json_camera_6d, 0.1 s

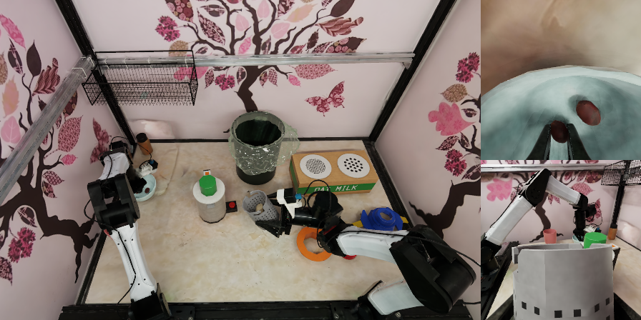R 62 152 765, -99 -11 13, 16 -74 65, 76. L -423 121 1060, -4 53 84, 76 57 -32, 17. Camera 905, -1 -65 -76
{"right": {"position": [0.062, 0.152, 0.765], "rotation": [-0.024, -0.659, -0.752, 0.164, -0.744, 0.648], "gripper": 0.076}, "left": {"position": [-0.423, 0.121, 1.060], "rotation": [0.649, -0.627, 0.431, 0.759, 0.567, -0.319], "gripper": 0.017}}

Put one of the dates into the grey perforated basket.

{"right": {"position": [0.062, 0.152, 0.765], "rotation": [-0.023, -0.658, -0.752, 0.164, -0.745, 0.647], "gripper": 0.035}, "left": {"position": [-0.422, 0.117, 1.051], "rotation": [0.649, -0.627, 0.431, 0.759, 0.567, -0.320], "gripper": 0.013}}
